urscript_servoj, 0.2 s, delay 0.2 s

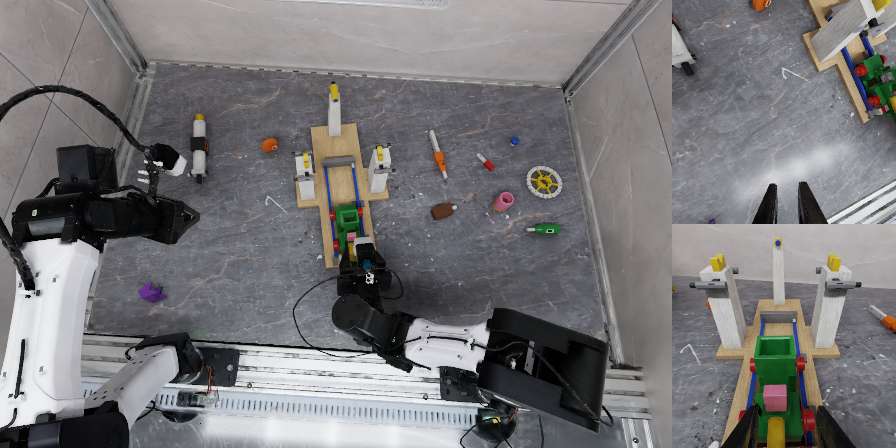R joints 72 99 29 41 60 25, 244 -22 93, 96 16 -25, 16 -99 1, 41. L joints 12 66 63 -68 25 20, 250 285 199, 38 -36 -85, -27 -93 27, 14. Camera 23 20 829, 34 1 -94, 6 -100 1
servoj([1.2632, 1.7324, 0.5041, 0.7233, 1.0422, 0.4351]) # right
rq_move(144) # right
servoj([0.2076, 1.1536, 1.0985, -1.1812, 0.4375, 0.3475]) # left
rq_move(216) # left

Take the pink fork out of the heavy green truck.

servoj([1.2188, 1.7895, 0.5360, 0.7904, 0.9746, 0.3928]) # right
rq_move(145) # right
rq_move(217) # left
